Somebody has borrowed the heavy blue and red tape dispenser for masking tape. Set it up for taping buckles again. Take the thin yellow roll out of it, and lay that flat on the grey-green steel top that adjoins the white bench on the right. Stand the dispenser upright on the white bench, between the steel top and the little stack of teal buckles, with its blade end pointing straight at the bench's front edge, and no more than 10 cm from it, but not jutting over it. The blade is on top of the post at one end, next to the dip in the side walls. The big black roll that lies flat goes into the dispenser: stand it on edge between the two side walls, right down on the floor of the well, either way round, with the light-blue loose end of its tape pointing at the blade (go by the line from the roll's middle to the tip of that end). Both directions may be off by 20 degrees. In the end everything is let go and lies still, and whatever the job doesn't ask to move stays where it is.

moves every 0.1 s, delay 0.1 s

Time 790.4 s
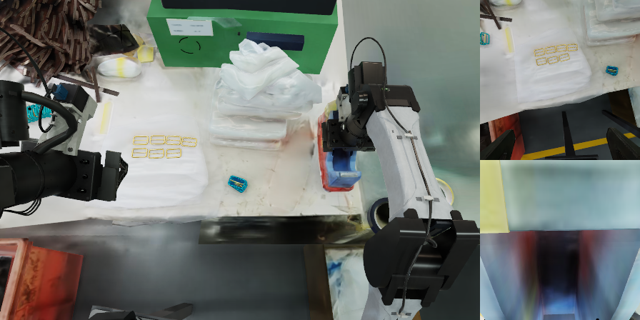C567 R558661327504598518600496499067 L441611298507587549599502483091

R493547488489498505490
R493546489490499505490
R493544490490499505490
R493541489490499505490
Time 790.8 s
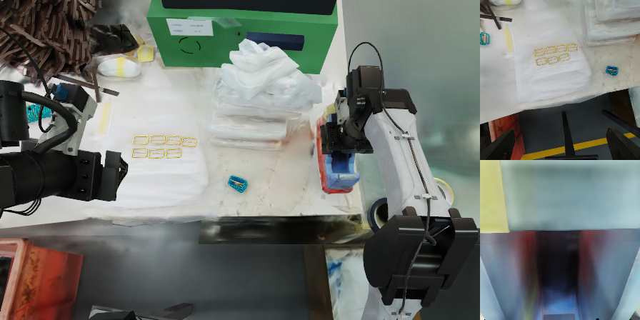C567 R558664327504598517600496499067 L441611298507587549599502483091

R493539489490499505490
R493539489490499505490
R493539489490499505490
R493539489490499505490
R494535489490499504490
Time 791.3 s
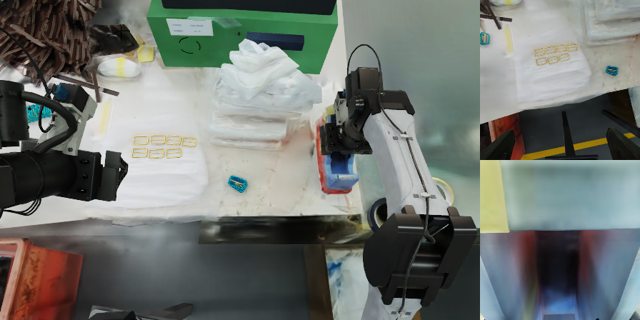C567 R557667327503599515600497499067 L441611298507587549599502483091

R495526491492499503490
R497514493495500502490
R497513493496500502490
R498506497497500502526
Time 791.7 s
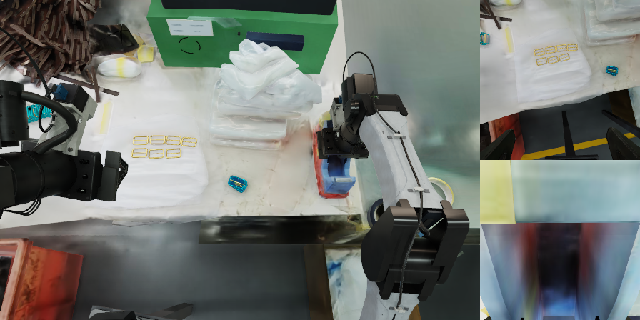C567 R557670326502599513600498500067 L441611298507587549599502483091

R500499500498500501526
R500499500498500501522
R502503499
R502505494496500499500
